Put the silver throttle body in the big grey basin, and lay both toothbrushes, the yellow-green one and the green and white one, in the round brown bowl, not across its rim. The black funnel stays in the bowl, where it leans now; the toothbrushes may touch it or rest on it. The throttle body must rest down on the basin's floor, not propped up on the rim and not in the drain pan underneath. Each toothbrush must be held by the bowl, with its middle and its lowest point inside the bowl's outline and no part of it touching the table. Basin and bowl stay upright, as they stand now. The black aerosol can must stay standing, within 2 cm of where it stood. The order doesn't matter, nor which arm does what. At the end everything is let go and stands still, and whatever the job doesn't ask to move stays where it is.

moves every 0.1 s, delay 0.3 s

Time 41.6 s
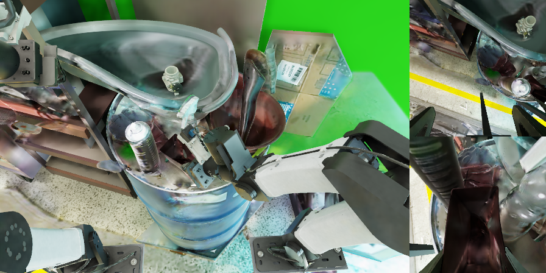C557 R486657334441565548562499578060 L418589341497587549600501505092

R514506492499513499500
R514505491499514499500
R516504493499516500500
R516503495500517500500
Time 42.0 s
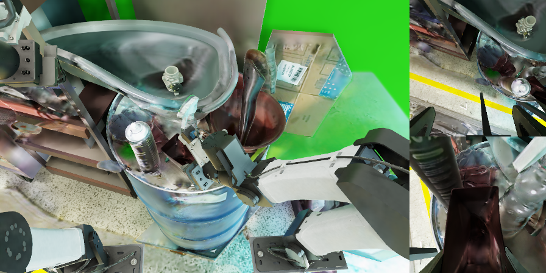C557 R487655332443564552567499574060 L418589341497587549600501505092

R515503497500513500500
R514504499500510500500
R512504499500507499500
R510505497500504499500
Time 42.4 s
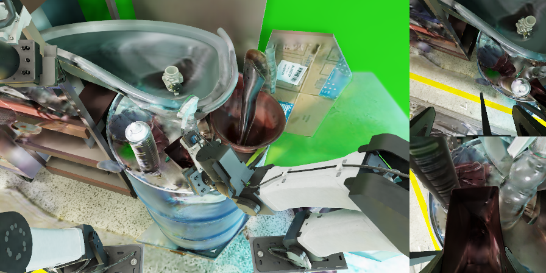C557 R488655329450564558575499567060 L418589341497587549600501505092

R509504497500503499500
R509504497
R506502498
R504502498
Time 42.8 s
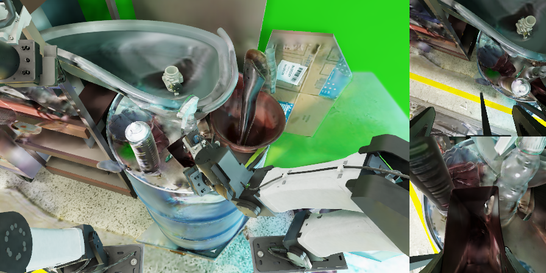C557 R490656330453564560578499563060 L418589341497587549600501505092

R502502499
hold
hold
hold
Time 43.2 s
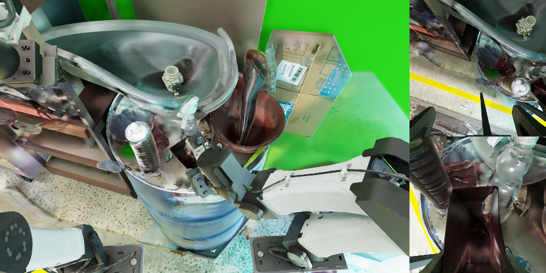C557 R491656329454564562579498561060 L418589341497587549600501505092

hold
R500500500500500500517
R500500500500500500517
R500500500500500500509
hold
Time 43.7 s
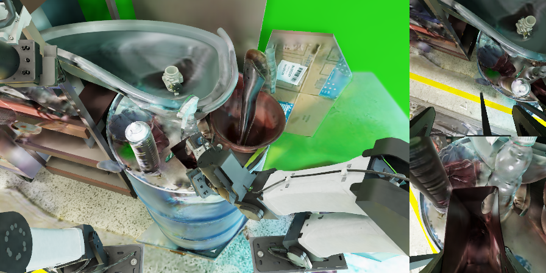C557 R492656329454564562579498561063 L418589341497587549600501505092

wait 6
R502496496
R505491491
R507487489
R509485490
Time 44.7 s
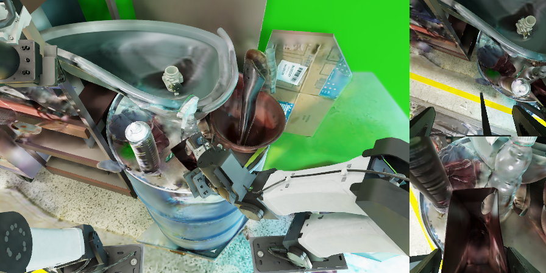C557 R492656329454564562579498561076 L418589341497587549600501505092

R511484488
R512481484
R501477482502507502500
R490472483504514504500
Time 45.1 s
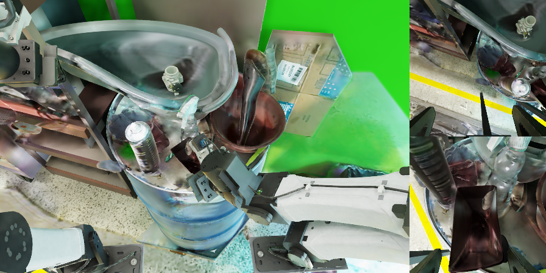C557 R494652325454565561579498562076 L418589341497587549600501505092

R475475494507522506500
R466478505509529509500
R465491513510532509460
R464497516511533511460
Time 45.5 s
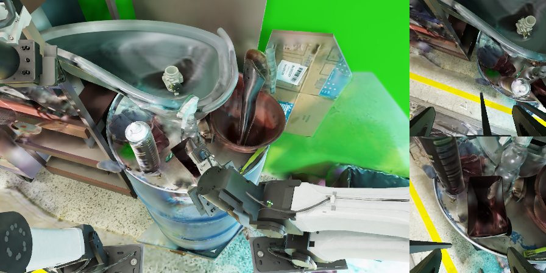C557 R494648316457566561579495561076 L418589341497587549600501505092

R474492515510525512468
R475497517510522512487
R474504519510522510494
R474509517509518508500
